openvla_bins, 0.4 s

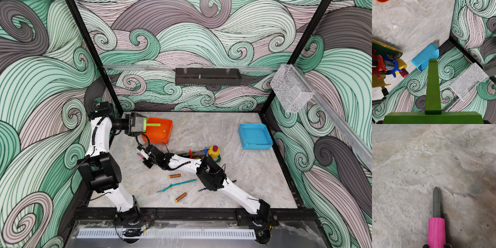R -263 212 963, -70 7 71, 50 -66 56, 13. L -220 4 797, 78 3 63, 6 -100 -4, 77. Camera 887, 1 -65 -76

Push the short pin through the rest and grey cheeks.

133 118 117 128 129 129 0 128 128 128 128 128 128 97
